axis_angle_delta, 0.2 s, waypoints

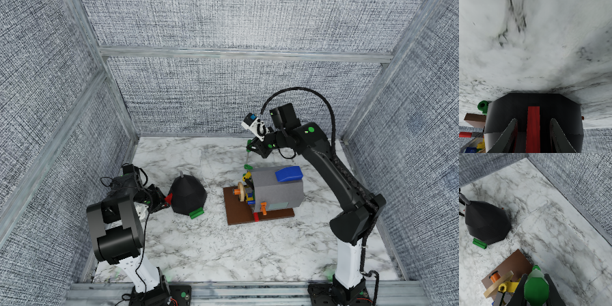R 432 -2 293, 41 58 -70, 82 -58 0, 18. L 327 334 51, 21 -44 -87, 86 51 -5, 35. Camera -92 98 900, 63 -3 -78, -1 -100 3

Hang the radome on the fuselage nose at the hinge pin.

right position: 0.0 0.0 0.0; rotation: -0.35 0.31 0.88 0.1; gripper: 0.5
left position: 0.2 0.0 0.2; rotation: -0.57 -0.60 -0.56 0.6; gripper: 3.5
